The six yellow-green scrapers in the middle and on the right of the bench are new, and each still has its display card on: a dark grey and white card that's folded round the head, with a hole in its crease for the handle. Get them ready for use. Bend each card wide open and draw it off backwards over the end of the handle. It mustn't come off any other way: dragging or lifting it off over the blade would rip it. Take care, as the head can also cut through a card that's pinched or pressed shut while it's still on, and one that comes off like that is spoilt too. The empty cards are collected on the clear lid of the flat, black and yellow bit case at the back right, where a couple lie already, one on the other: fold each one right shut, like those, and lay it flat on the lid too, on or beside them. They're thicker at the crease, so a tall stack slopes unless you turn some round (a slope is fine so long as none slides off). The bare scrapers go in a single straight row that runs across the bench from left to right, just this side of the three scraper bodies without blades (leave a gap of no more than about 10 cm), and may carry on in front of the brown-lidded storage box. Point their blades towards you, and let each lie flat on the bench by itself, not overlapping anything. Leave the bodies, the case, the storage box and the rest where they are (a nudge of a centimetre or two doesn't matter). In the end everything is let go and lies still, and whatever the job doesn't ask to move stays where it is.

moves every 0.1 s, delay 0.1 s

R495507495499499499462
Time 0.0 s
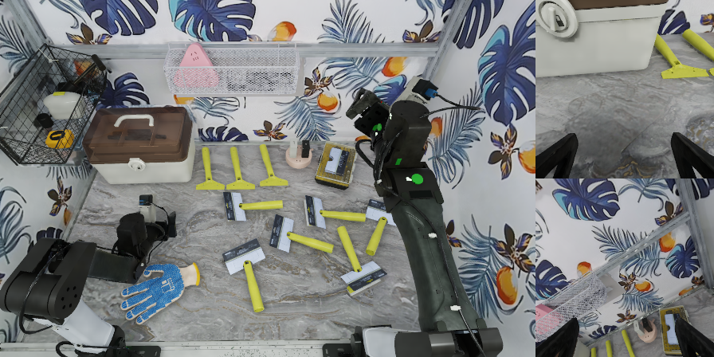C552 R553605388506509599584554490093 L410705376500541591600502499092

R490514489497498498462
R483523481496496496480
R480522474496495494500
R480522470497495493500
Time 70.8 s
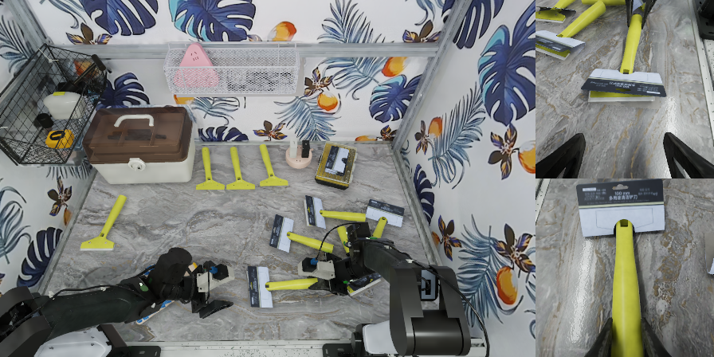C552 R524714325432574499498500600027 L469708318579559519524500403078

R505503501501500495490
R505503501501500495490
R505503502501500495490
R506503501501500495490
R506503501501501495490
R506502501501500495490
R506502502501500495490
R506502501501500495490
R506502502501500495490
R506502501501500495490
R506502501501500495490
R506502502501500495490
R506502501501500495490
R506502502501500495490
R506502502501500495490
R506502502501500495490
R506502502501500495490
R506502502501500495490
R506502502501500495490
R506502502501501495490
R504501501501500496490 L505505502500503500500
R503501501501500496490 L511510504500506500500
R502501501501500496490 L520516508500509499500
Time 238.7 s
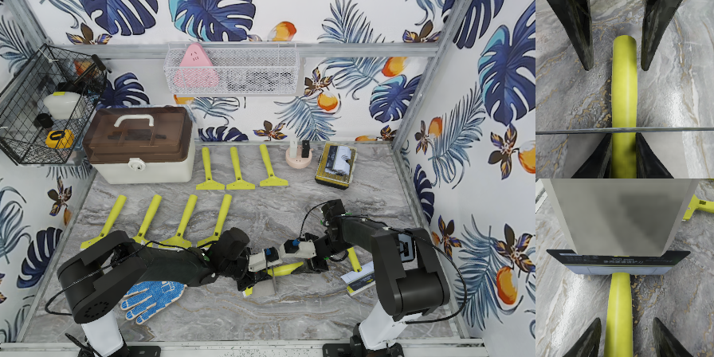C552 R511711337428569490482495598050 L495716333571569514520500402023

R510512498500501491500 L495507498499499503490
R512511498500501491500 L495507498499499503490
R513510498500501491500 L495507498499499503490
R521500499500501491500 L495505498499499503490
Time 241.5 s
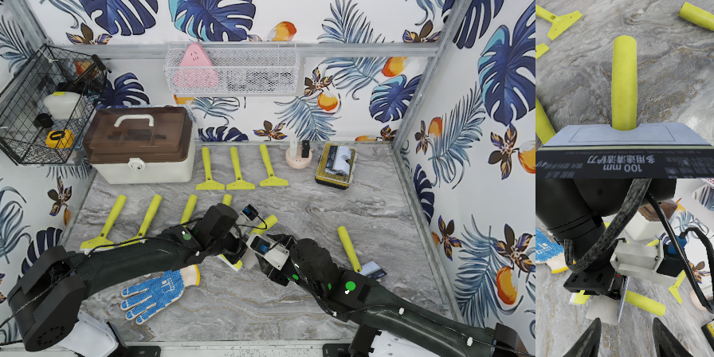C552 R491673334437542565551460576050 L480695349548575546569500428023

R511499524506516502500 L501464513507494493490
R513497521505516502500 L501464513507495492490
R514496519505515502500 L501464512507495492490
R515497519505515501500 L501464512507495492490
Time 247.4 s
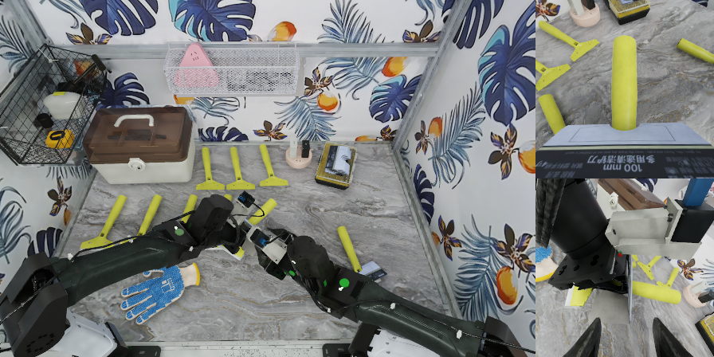C552 R492673339441539571558459571050 L481684353551567554573500432023

R506508521501507501500 L501498503
R503505518502506501500 L501498502
R501502516503506501500 L501499502
R500502517503507501500 L501499502
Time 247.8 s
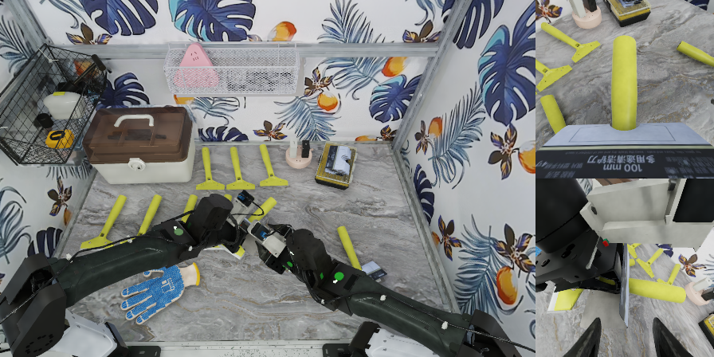C552 R491676343442540570559462571050 L481683353551567555574499433023

R501502517503507500500 L501499502
R502498517504508501500 L501499502
R503496517505508501500 L501499502
R502495518505508501500 L501499502
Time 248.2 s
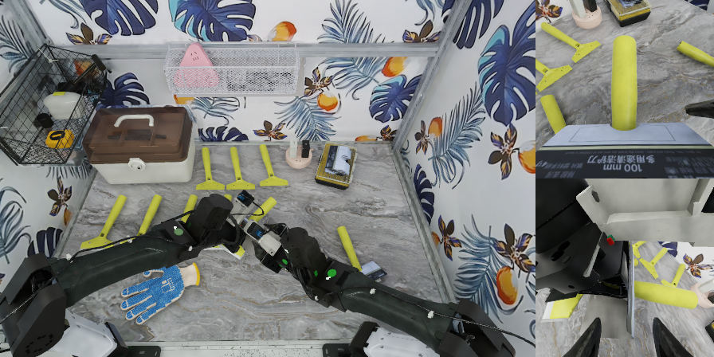C552 R489679344441542569558462572050 L481683353551567555574499433023

R503495518505508501500 L501499502
R505493516504508501500
R506490514505508501500
R506489513505507501500
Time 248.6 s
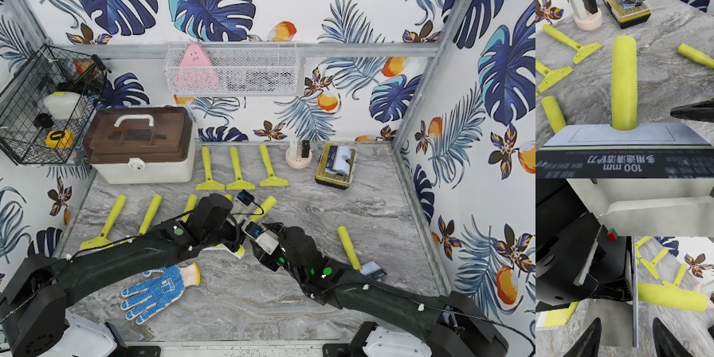C552 R488680346441542569558462572050 L481683353551566556574499433023

R506489512505507501500
R507490512505507501500
R507490512505508500500
R507491512505508500500
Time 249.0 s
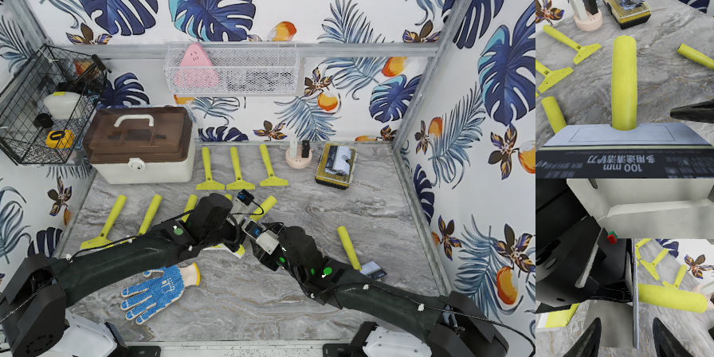C552 R488680346441541569558463572050 L481683353551566556574499433023

R507491512504508500500
R507491512504508500500
R507491512504508500500
R507491512504508500500
R508491512504508500500
R508491512504508500500
R507491512504508500500
R507491512504508500500
R507491512504508500500
R507491512504508500500
R507491512504508500500
R507492511504507500500
R507494510504507500500
R506496507503505500500
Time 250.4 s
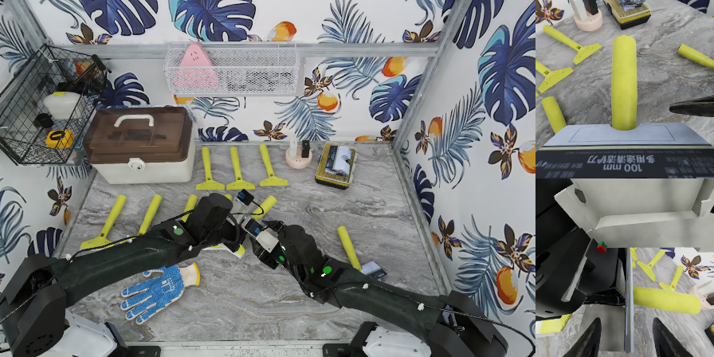C552 R488678347442540571560462570050 L481683354551566556574499433023

R505498506502504499500
R505499505502504499500
R505499504501504499500
R505499504501504499500
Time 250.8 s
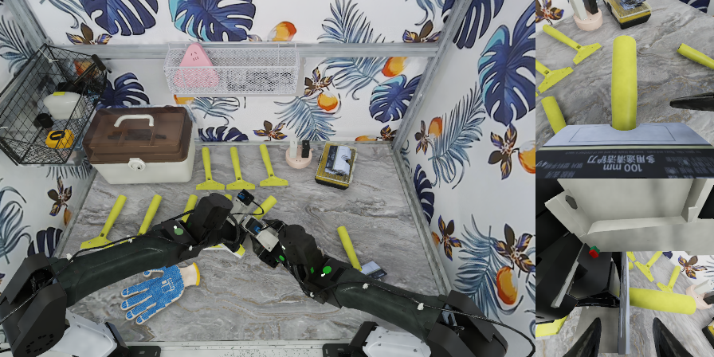C552 R488678348443539572561461569050 L481683354551566556574499433023

R504499504501503499500
R504499504501503499500
R504498504501503499460
R503498503501503499460
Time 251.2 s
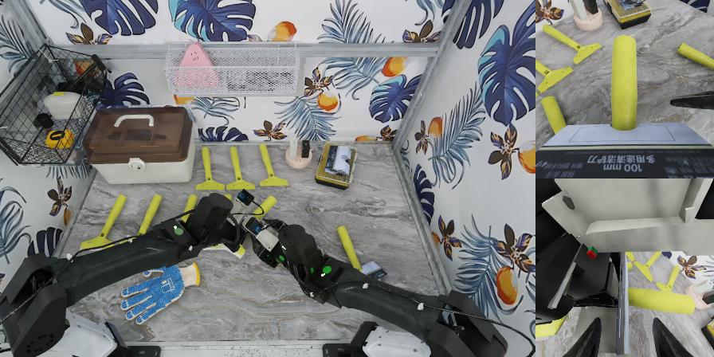C552 R488678348443539573561461569041 L481683354551566556574499433023

R503497503501503499468
R503497502501503499489
R504498502501503499500
R504500502500503499500
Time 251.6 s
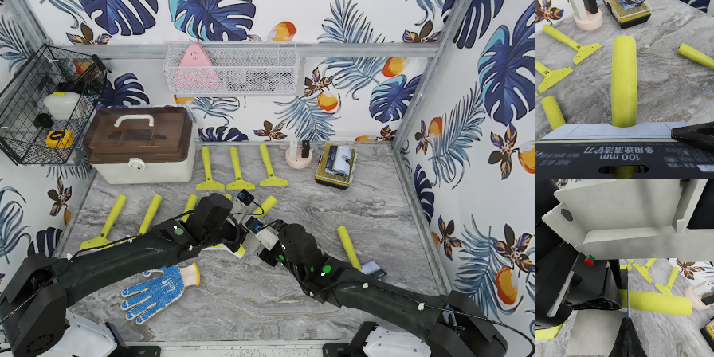C552 R488677348443538573562461568001 L481683354551566556574499433023

R506500503500503499500
R506499504500503499500
R511497509500503499500
R514495513500503499500
R520494519
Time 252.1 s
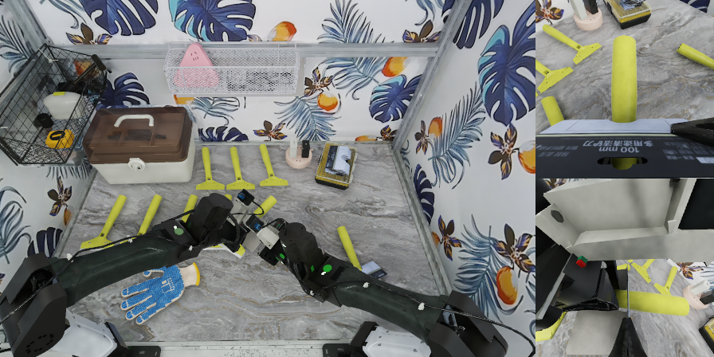C552 R490676351445538574564461567001 L481683354551566556574499433023

R522493520
R523493521
R526494523 L499502498
R527494525501500497500 L498503497
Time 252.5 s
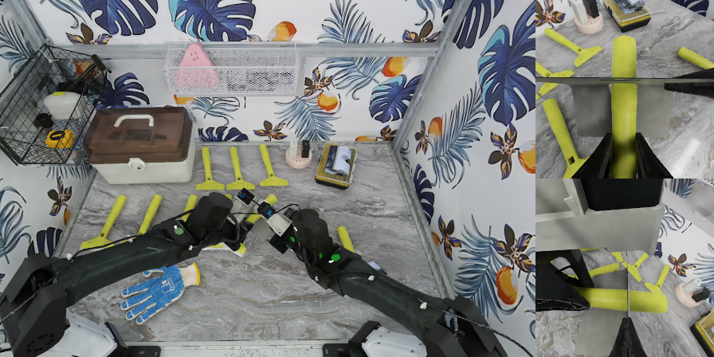C552 R495674357445537574565463567001 L481682354551564557574499433023

R527495525501499497500 L498504497
R525495526500498497500 L497504497
R524494526499497498500 L498504497
R515497517499497498500 L497504497
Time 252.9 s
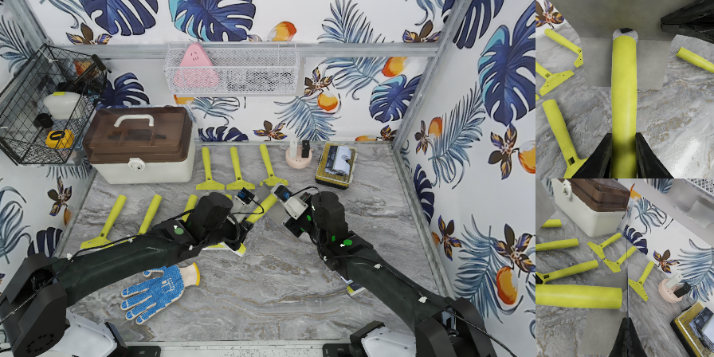C552 R507670369448537577567461563001 L482682354552564557574499433023

R515500517499502499500 L498504497
R518505519498507500500 L498504497
R517506519497507500500 L498504497
R524503525498513502500 L498508501499498502490
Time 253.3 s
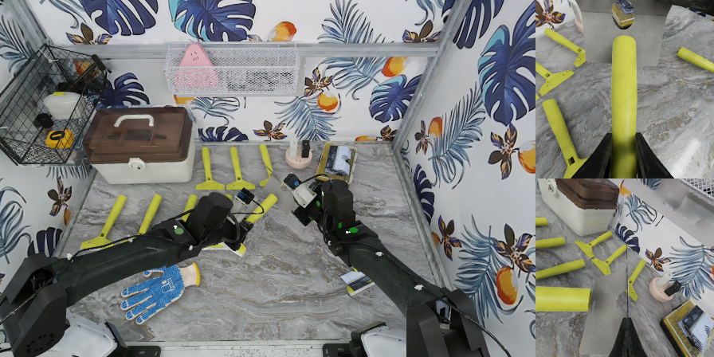C552 R511670374451537579569462561001 L481682354552564556574499433023

R526500529499518504500 L499512504499495502490
R523500526500517504500 L499513504499495502490
R527500529500520504500 L502520512499489501490
R531500532500522505500 L504525520500484500490
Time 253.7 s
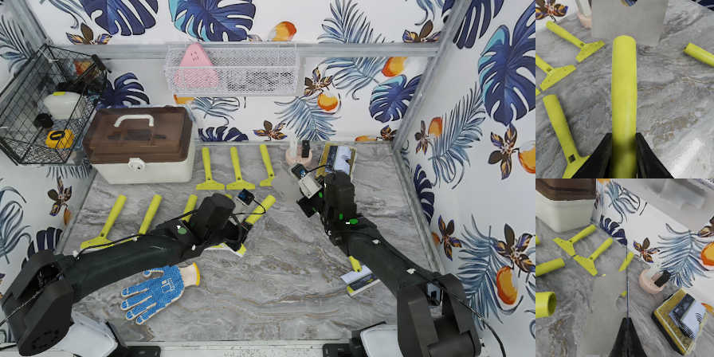C552 R518672383461538584578466552001 L481686356547567558578500437023

R528498528501520504500 L505522520500484500490
R531498530501522504500 L506523522501482499490
R532499531501523505500 L508519525502479498490
R528498528501521504500 L508512523503482497490
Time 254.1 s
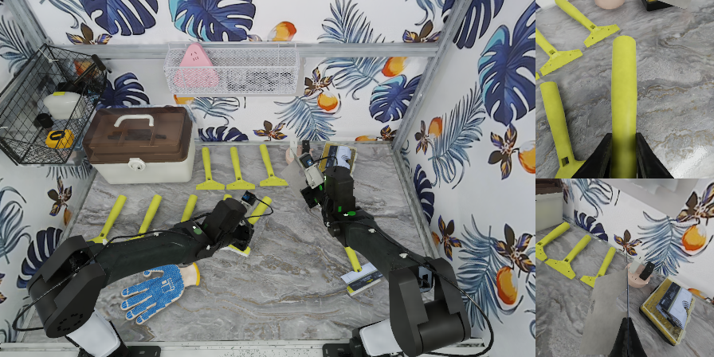C552 R524672391473538588586469540001 L481696361536570562586501449023

R532500529500522504500 L507519524503480498490
R534501529500524505500 L505522525502478498490
R530500526500521504500 L505518522502481498490
R533503527499523504500 L503523518502483499490
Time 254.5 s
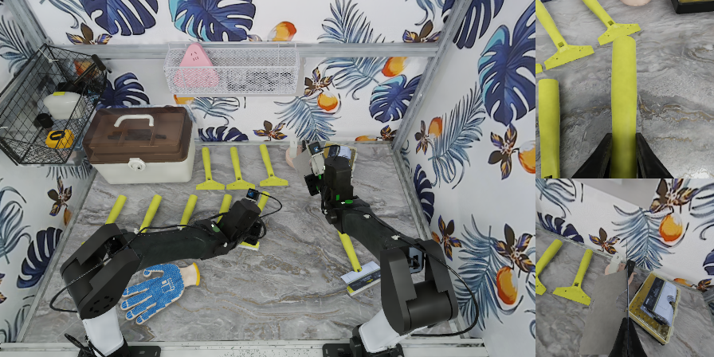C552 R532672402490537592594473521001 L484705370522570568595501468023

R535504527499524504500 L501524515502484499490
R531504523499521503500 L502519513502487499490
R534508523498523504500 L502521508502491500490
R535511524496524504500 L500521503502494500490
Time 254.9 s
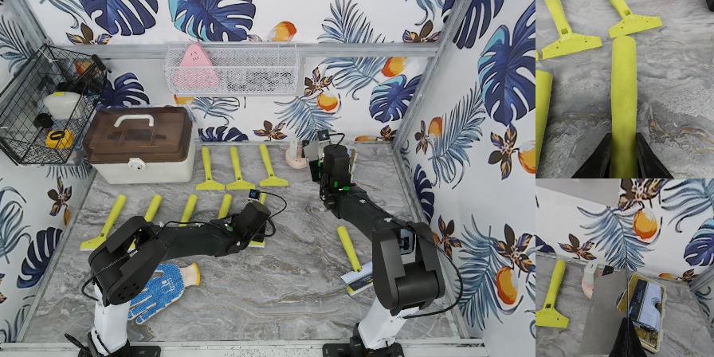C552 R537671410503536593597477505001 L484711374514570570598501479023

R531510521496521503500 L501516501502496500490
R534512521496523503500 L501515500
R536515520495524504500 L500513498
R530513516496521503500 L500510498
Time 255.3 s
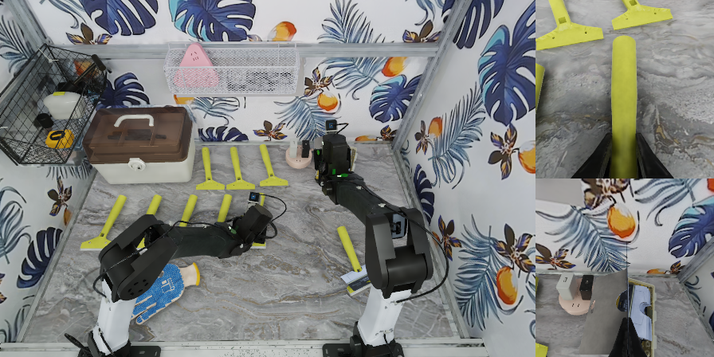C552 R544671419518537591598482488001 L484716375512569571598501483023

R527521510495518502500 L499509496
R523527504495515501500 L498509495
R518532502495512497500 L497508495
R515536499494509493500 L497509495
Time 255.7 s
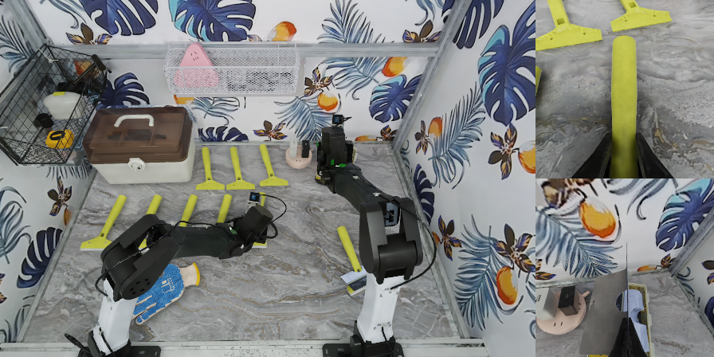C552 R550676425530540587595484474001 L485716375513568572599500483023

R514534496493507486500 L496509495
R514531494492505479500 L496509495
R513531493490504474500 L496509495
R512532492489504471500 L496509494
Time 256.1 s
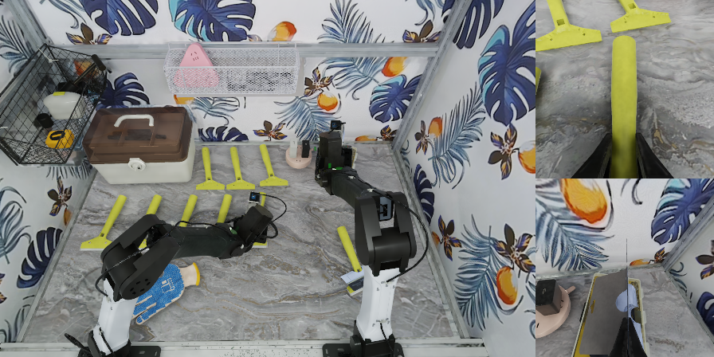C552 R553682426537540584592474471001 L485716375513568572599499483023

R507530493488503470500 L496509494
R504527493488503471500 L496509495
R504523492490503476500 L496509495
R505521492491503479500 L496509495
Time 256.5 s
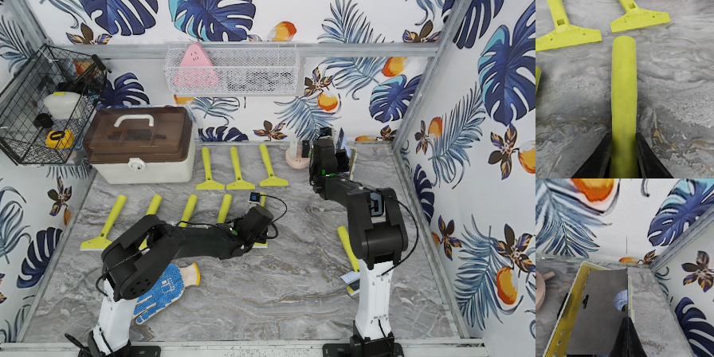C552 R554688426546535581583451474001 L485716375513568572599500483023

R505520491491503481500 L496509495
R505521492491504481500 L496508495
R504521491491504483500 L496508495
R504522491491504484500 L496508495
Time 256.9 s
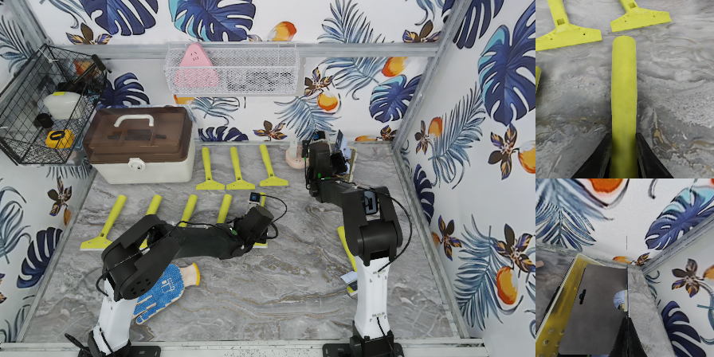C552 R554691426552530580573436476001 L485716375512568572599500483023

R504520491492503485500 L496508495
R504517491493503488500 L496508495
R504516491494503491500 L496508495
R504515490495503494500 L496508496
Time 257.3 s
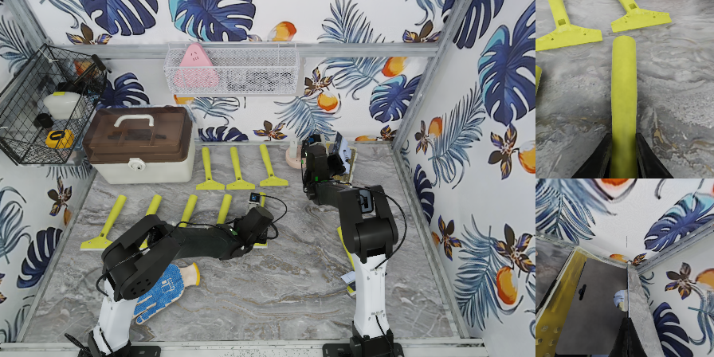C552 R554692426555527579567429478001 L485716375512567573599500484023

R503515491495503495500 L496508496
R503516490495503496500 L496508496498501503490
R503516491495503496500 L496508496498501503490
R503516491495503496500 L496508496498501503490
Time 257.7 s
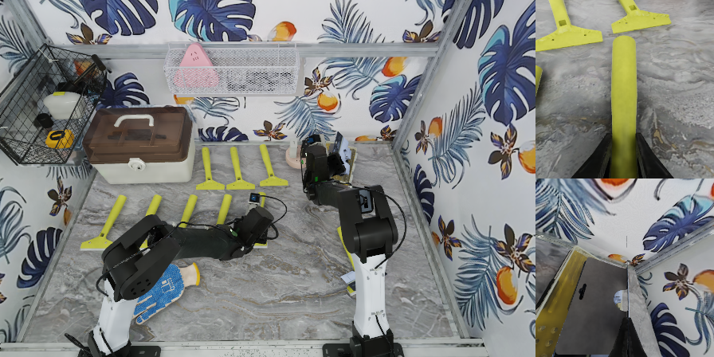C552 R554692426555527579566428478001 L485716375512567574599500484023

R503516491495503496500 L496508496498501503490
R503516491495503496500 L496508495498501503490
R503516491495503497500 L496508495498501503490
R502516491495503497500 L496508495498501503490
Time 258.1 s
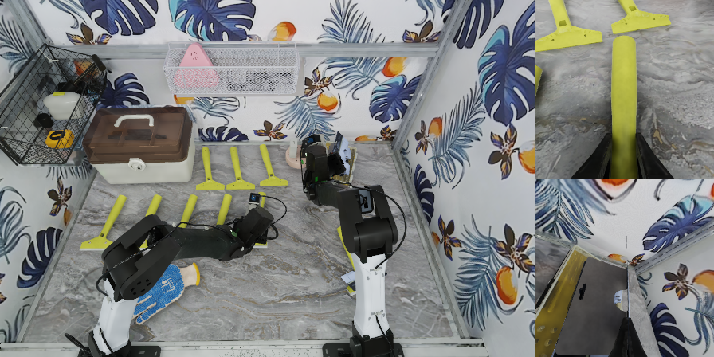C552 R555692426555527579566428478001 L485716375513566574599499484023

R503516491495503497500 L496508495498501503490
R503516491495503497500 L496508495498501503490
R502516491495503497500 L496508495497501503490
R502516491495503497500 L495508495497501504490
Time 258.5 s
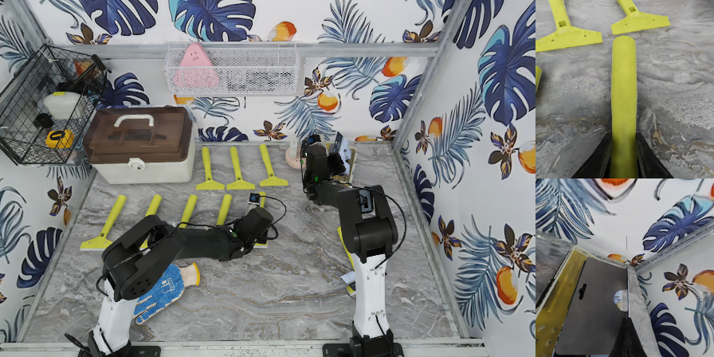C552 R555692426555527579566428478001 L485716375513566574599499484023

R502516491495503497500 L495508495497501504490
R502516491495503497500 L495508495497501504490
R502516491495503497500 L495508495497501504490
R502516492496503497500 L495508495497501504490
R502513493496502498500 L495508495497501504490
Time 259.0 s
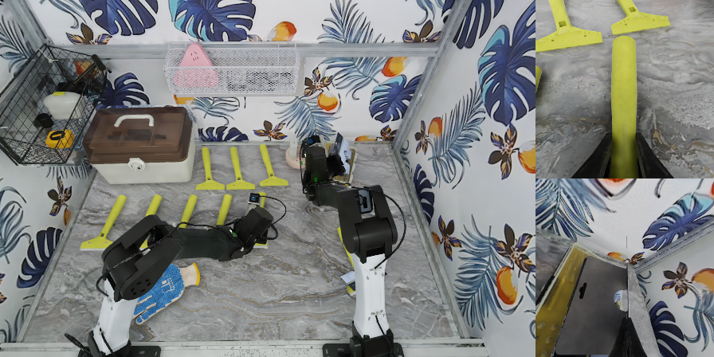C552 R555694425557527577564426479001 L485716375513566574599499484023

R502508496498501498500 L495508495497501504490
R502505497 L496508495497501503490
R502505497 L496508495497501503490
R501505498 L496508495498501503490
